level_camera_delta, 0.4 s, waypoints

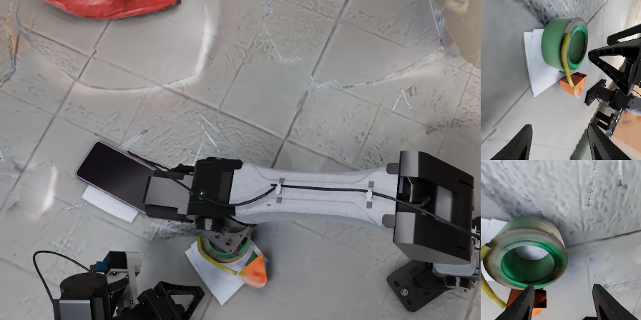R 3 871 144, 14 99 5, 58 -12 81, 59. L -80 848 16, 65 65 38, 51 -75 41, 58. Camera 950, 0 96 27, 100 0 0

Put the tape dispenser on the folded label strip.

R536459494502500508515 L477451491498500511525
